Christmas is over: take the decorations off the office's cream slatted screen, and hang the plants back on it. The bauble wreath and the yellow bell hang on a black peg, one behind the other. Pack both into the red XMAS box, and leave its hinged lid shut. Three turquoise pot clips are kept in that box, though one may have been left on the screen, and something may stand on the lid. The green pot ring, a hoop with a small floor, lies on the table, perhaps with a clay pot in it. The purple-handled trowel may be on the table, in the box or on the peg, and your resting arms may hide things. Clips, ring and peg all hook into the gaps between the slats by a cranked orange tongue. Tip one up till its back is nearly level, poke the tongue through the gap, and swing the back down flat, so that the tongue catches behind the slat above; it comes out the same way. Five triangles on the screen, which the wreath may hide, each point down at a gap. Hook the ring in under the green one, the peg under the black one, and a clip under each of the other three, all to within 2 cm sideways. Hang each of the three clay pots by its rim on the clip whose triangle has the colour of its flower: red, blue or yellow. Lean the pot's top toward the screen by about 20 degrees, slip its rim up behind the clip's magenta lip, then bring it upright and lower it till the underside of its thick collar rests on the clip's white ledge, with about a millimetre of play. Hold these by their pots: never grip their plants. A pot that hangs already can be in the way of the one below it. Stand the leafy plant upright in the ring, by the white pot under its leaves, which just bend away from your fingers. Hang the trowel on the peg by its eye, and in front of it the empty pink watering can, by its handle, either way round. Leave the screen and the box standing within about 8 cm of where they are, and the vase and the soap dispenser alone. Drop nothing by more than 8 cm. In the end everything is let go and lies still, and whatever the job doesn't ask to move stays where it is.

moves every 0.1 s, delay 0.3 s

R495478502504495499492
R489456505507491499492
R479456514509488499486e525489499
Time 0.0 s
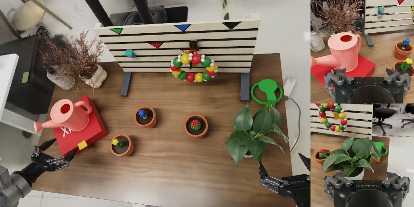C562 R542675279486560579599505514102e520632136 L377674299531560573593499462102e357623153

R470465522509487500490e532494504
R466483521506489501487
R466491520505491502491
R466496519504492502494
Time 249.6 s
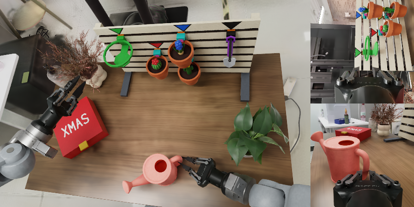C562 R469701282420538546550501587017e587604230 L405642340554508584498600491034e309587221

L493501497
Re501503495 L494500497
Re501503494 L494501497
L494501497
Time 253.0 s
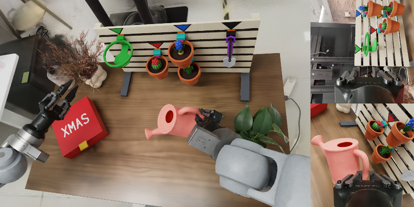C562 R492667314475569567559456567016e590588227 L399642337554509584498600491034e309587212

R527473522504504483490
R531472523504505482490
R532472521503505481490
R533472519503505481490e459432524
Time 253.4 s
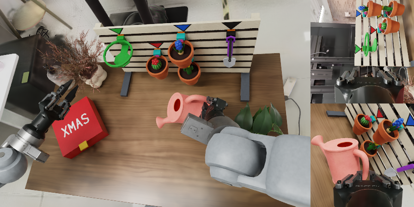C562 R500661321491570570555445562016e585572239 L399642337554509584498600491034e309587212

R532472515503505481490
R532473511502505481490
R529476505501505481490e447447515
R528477502500505481490e442450514
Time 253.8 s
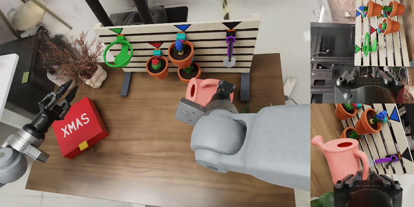C562 R513651327514568572544430557016e571546250 L399642337554509584498600491034e309587212

R516485502500503488490
R505492504502501496490
R502498502
hold
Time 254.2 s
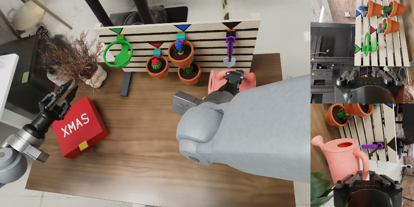C562 R524644328535562570529421554016e554528255 L399642337554509584498600491034e309587212

hold
hold
hold
R500502506500501503490
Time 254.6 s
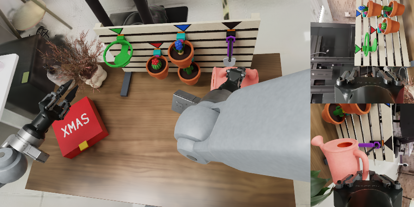C562 R525642329537560571528420553016e551527255 L399642337554509584498600491034e309587212

R500504513501502506490
R502503517501503505490e487492503
R502502517501502503490e477486505
R504498518
R505499517
R504501516e478490506
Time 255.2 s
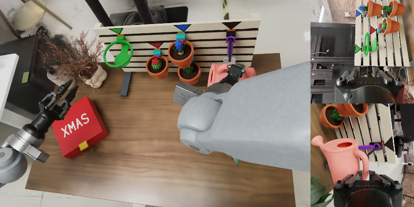C562 R524644334534562570535422552016e550526256 L399642337554509584498600491034e309587212

R504503514e471487507
R505503509
R504502507
R501501507e487496504
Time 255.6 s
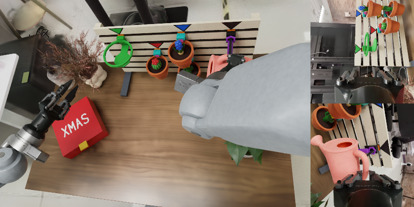C562 R525644340534562571535422551016e543523258 L399642337554509584498600491034e309587212

R501502507e485495504
R502500507
R502502504
R500505501
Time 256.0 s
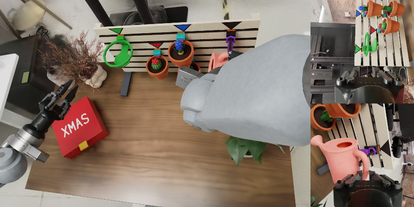C562 R526646343535562571535422551016e538521260 L399642337554509584498600491034e309587212

R500504500
R500503500
R500503499
R500503499
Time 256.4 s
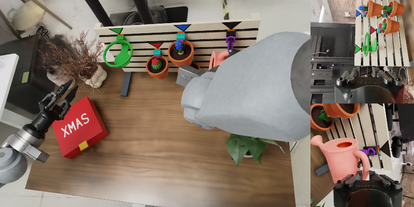C562 R526646345535561571535421551016e536521261 L399642337554509584498600491034e309587212

R500503499
R500503498
R500502498
R500502498
R500502498
R500502498
R500502498
R500502498
R500502499
R500502499
R500502499499500500520
R500502499499500500520
R500500500500500499517
R500494504502500499506
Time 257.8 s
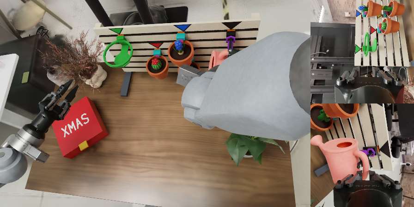C562 R526646345535561571535421551017e536522261 L399642337554509584498600491034e309587212

R500496503
R499497503
R499497502
R500498502
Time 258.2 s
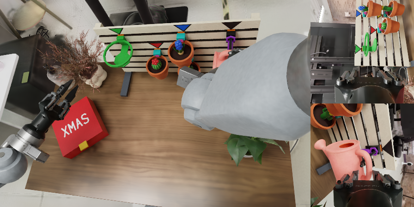C562 R527648344535562570534422552035e535522262 L399642337554509584498600491034e309587212

R500498501
hold
hold
hold
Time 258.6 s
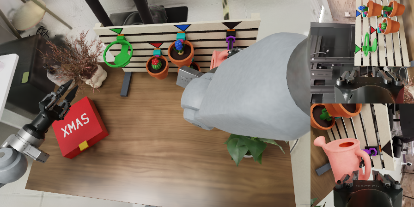C562 R526647344535562570534421551035e535522262 L399642337554509584498600491034e309587212

hold
R493489487
R486477473
R487483475504497506500
R493495483509496512500
R503508486509498514511
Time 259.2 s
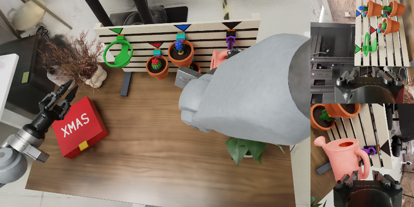C562 R525644341536561570535421551035e536520259 L399642337554509584498600491034e309587212

R504513489509498514511
R505516488509498514513
R505517486509499515508
R504517485509500515510
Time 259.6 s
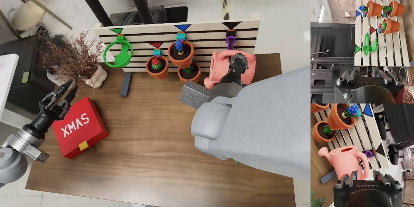C562 R522641337522556580545421542040e546521252 L399642337554509584498600491034e309587212

R504516484509500515507
R503515481509500515511e535538495
R504515478509501514508e535541493
R503515474509501515511
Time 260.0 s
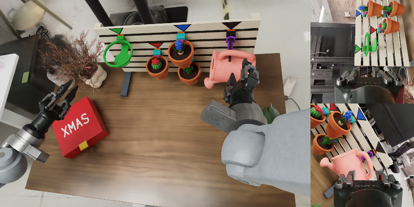C562 R522644334510546588559426533051e559530251 L399642337554509584498600491034e309587212

R502514472508501515507
R503513468507502515510
R501511466508502516508e539555458
R501511462506502515512e540557444
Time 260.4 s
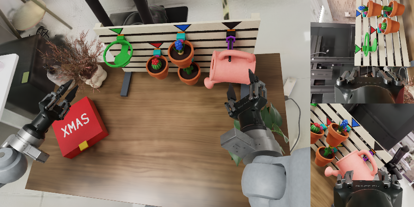C562 R523646326499531595575438521064e574548248 L399642337554509584498600491034e309587212

R505510462505504515509
R502507471504503511506
R501510470501502509510e514531452
R500507466502502510509e513531437
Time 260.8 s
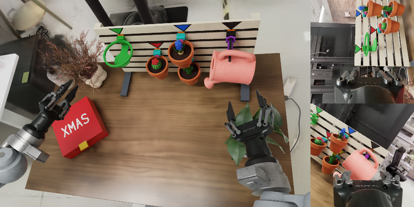C562 R523648313495518598588454513076e587567233 L399642337554509584498600491034e309587212

R503508462502504511506
R501510463500504511510
R501513463497503509509e499515446
R500513463497503509507e497511444
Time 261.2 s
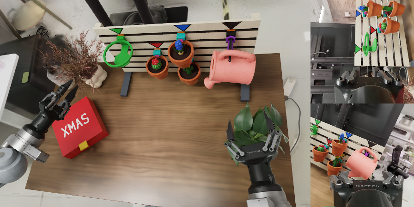C562 R523650300495512599594467508087e592578215 L399642337554509584498600491034e309587212

R504507476498504506500
R502512478496503505505
R501515473495503507505
R502521466492504508500
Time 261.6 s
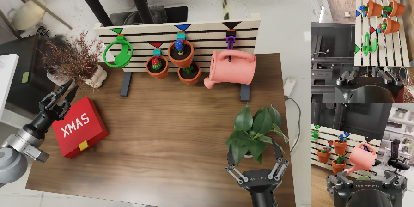C562 R523653288497513599598479505096e593584200 L399642337554509584498600491034e309587212

R504527473490505507500
R504533480488505507500e503507520
R502527486490504506500e503508525
R503527496491505504500e507513555
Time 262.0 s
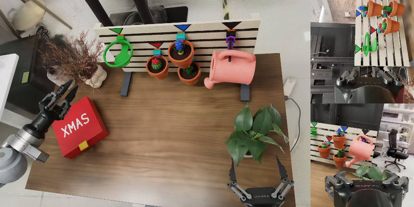C562 R524659278501520598599488502100e592584195 L399642337554509584498600491034e309587212

R499528504490503504500e508514564
R501524505492504504500e510513577
R500514504495502502500e514509589
R500512504496503502500e517508605
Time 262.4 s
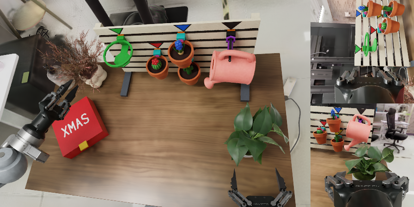C562 R526673272505538592600496496100e590587186 L399642337554509584498600491034e309587212

R498513505496502502500e519508613
R499511506496502501500e523505625
R499509505497502501500e527500636
R498506504498501501500e530497643
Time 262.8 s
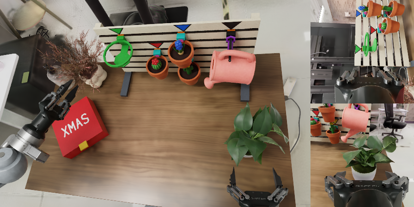C562 R526681274507546588600499492100e587591177 L399642337554509584498600491034e309587212

R499506502498501501500e534492650
R499506502e536490654
R499506502498501501500e538489657
R499506502e540487661
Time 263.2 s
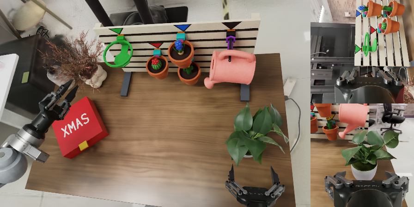C562 R526684276509550586599500490100e584596170 L399642337554509584498600491034e309587212

R498505502498501501500e542485664
R499503501e544482667
Re547479670
R498500500e547477671
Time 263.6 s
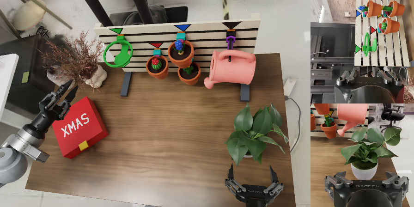C562 R526686276510552585599501488100e582599168 L399642337554509584498600491034e309587212

R498501499e547477671
R498500499e547477671
Re548477671
Re548477671
Re547477671
Re547477671
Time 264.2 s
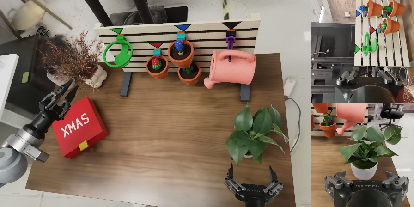C562 R526687277510553584599501488100e581601166 L399642337554509584498600491034e309587212

R500508509
R501515518
R505517524e470539475
R506516526e469540480
R508514526
R507511524
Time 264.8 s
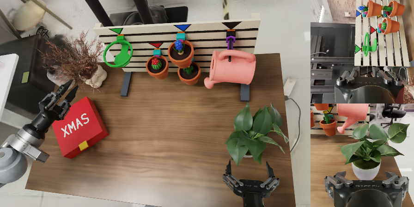C562 R525691281509554584599501489100e576607162 L399642337554509584498600491034e309587212

R504510518e475528491
R503506510e472521484
R506504508
R504505509
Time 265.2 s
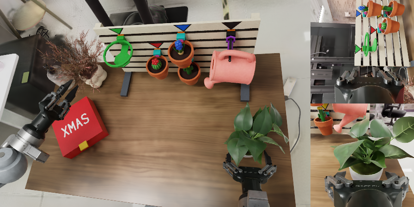C562 R526696290509553584599501489100e568620158 L399642337554509584498600491034e309587212

R503505510e476518492
R501505507e470519487
R504504505
R504504505
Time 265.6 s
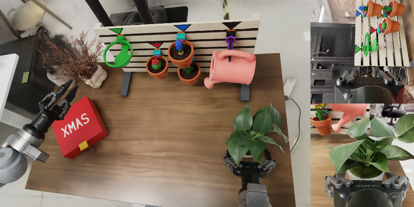C562 R526698294509553584599501489100e560627155 L399642337554509584498600491034e309587212

R503503506e478513494
R502504506e471515491
R504503504
R503501502500501500460
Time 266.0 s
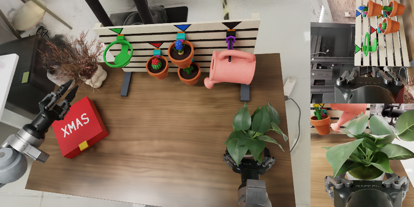C562 R527700295510553584599501488100e554631152 L399642337554509584498600491034e309587212

R502500502500500499460e482507494
R502500501500500499460e482506494
R503500500501501501460
R502500500500500500460
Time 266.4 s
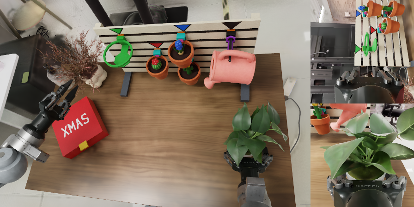C562 R527701297509553584599501488094e546635150 L399642337554509584498600491034e309587212

hold
hold
hold
hold
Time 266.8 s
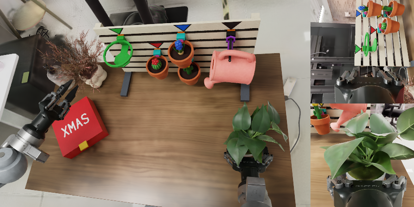C562 R527701297509553584599501488094e543636149 L399642337554509584498600491034e309587212

hold
hold
hold
R500476500
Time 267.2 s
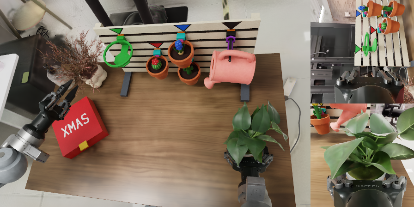C562 R527701297510553584599501488094e543636148 L399642337554509584498600491034e309587212

R500453501500499500490
R495438507503492500490
R491440508503485500490e528475499
R491450507501482499490e537471505
R492455508501482499490
R491459508501481499490
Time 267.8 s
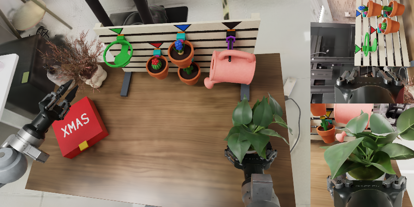C562 R526685297503554584600501496094e548631147 L399642337554509584498600491034e309587212

R492460508502481499490e542463517
R492460508502481499490e541461521
R492462508501480498490
R492462509501481498490
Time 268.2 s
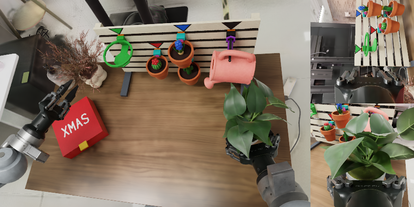C562 R522669300480554582597502522094e562620151 L399642337554509584498600491034e309587212

R491462510501482499490e530471529
R482459514501482500490e535466539
R475460516501481499490
R472469516501486499490
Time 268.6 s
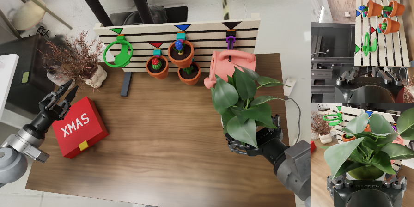C562 R517653302458553573587502549094e575608161 L399642337554509584498600491034e309587212

R473476517501492499490
R470482515500493499490e518468542
R481489509500495499490e511477528
R480492510
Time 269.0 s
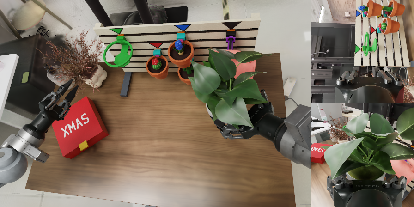C562 R507640308443553563575501566094e586596177 L399642337554509584498600491034e309587212

R473493513
R464492513
R475495507
R476496507
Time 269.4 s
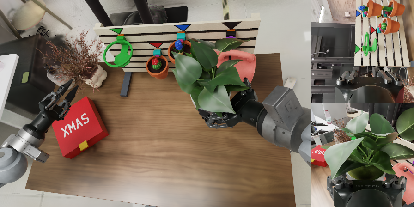C562 R498635313441553561572501569094e591586191 L399642337554509584498600491034e309587212

R471494512
R464492513e498481547
R476495508e498492530
R476496508
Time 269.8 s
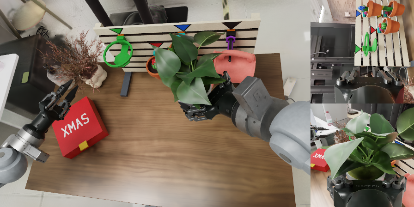C562 R487633317441553560572501569094e592577206 L399642337554509584498600491034e309587212

R472495513
R465492515
R477494509501500500490
R478495511
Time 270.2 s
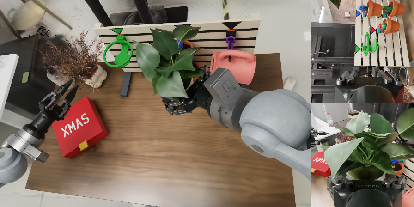C562 R476631321441554560572501570094e591571221 L399642337554509584498600491034e309587212

R472495515
R466493518e483497543
R479495513e490503527
R480497514
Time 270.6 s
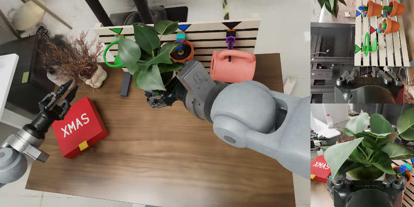C562 R466629326441554560572501569094e586566235 L399642337554509584498600491034e309587212

R476498521
R470496524
R481497516
R483498519500501501490e486506522
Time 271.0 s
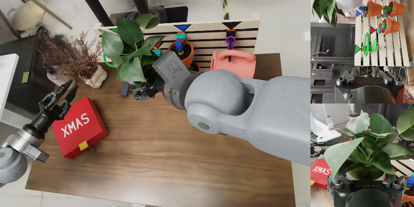C562 R456628332441554560572501570094e580565248 L399642337554509584498600491034e309587212

R479500525e482509527
R475500529
R484500519
R486500521
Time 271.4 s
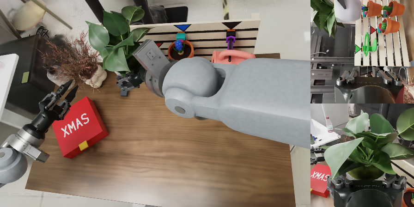C562 R447627340441553561572501569094e573564259 L399642337554509584498600491034e309587212

R482501527
R479501532
R487500522e486509516
R487501522501501500490e485512515
